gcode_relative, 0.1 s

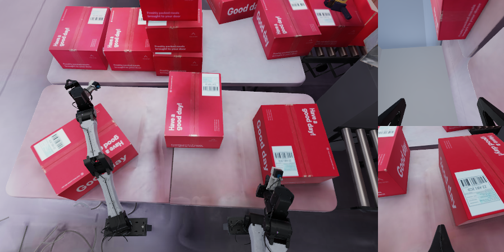R 182 -345 287, 82 -16 -55, -20 -98 -1, 0. L 679 601 251, 76 62 -20, -16 -11 -98, 94. Camera -17 0 1248, 42 -1 -91, -1 -100 1

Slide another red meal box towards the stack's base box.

T2 G91 G1 X1.0 Y0.5 Z-6.1 A0.0 B0.0 C0.0 S94.6
